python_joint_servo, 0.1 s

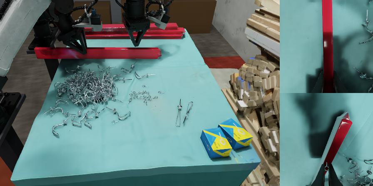R joints 38 138 126 -78 0 24, 367 61 61, 0 0 -100, 25 -97 0, 7. L joints -54 74 33 -32 -19 -47, 184 71 34, 42 -3 -91, -7 -100 0, 15. Camera 331 -604 391, 6 76 -64, 100 -7 0
right.servo_j([0.670, 2.408, 2.199, -1.358, -0.002, 0.423])
right.gripper.move(0.007)
left.servo_j([-0.938, 1.297, 0.578, -0.567, -0.327, -0.820])
left.gripper.move(0.015)

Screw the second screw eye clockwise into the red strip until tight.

right.servo_j([0.672, 2.413, 2.188, -1.360, 0.006, -0.089])
right.gripper.move(0.000)
left.gripper.move(0.000)
